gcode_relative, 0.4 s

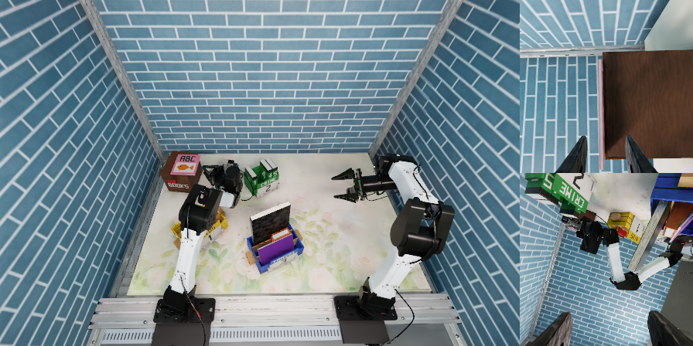R 341 -224 255, 12 93 -35, -94 0 -34, 64. L 536 297 129, 55 84 0, -1 0 -100, 35. Camera -130 60 895, 65 -1 -76, -1 -100 1

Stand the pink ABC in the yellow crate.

T1 G91 G1 X0.0 Y0.0 Z0.0 A0.0 B0.0 C0.0 S64.1
T2 G91 G1 X12.6 Y23.0 Z-0.4 A0.1 B0.2 C0.1 S34.3
